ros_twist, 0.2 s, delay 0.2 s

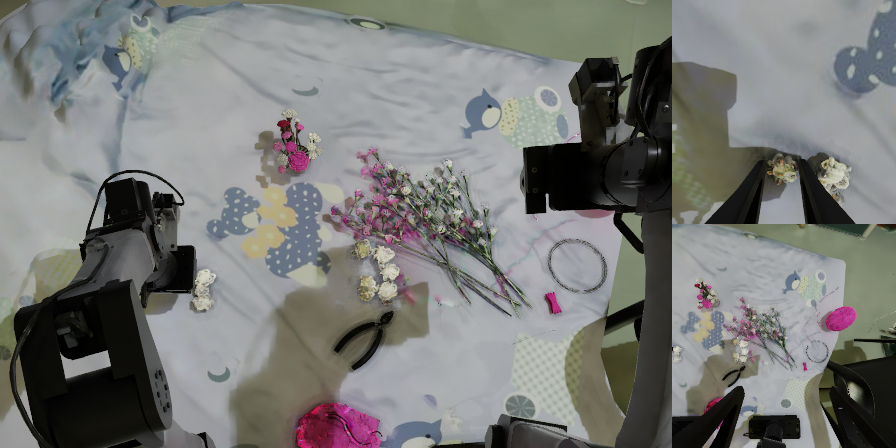R 280 -252 320, 48 -2 -88, -3 -100 0, 92. L 316 263 15, 21 0 -98, -4 -100 -1, 36. Camera -27 33 886, 43 -3 -90, -8 -100 0

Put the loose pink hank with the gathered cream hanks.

right_twist: {linear: {x: 0.000, y: 0.000, z: 0.000}, angular: {x: 0.00, y: 0.00, z: 0.00}}
right_gripper: {position: 0.092}
left_twist: {linear: {x: 0.000, y: -0.001, z: -0.002}, angular: {x: 0.00, y: 0.00, z: 0.00}}
left_gripper: {position: 0.037}
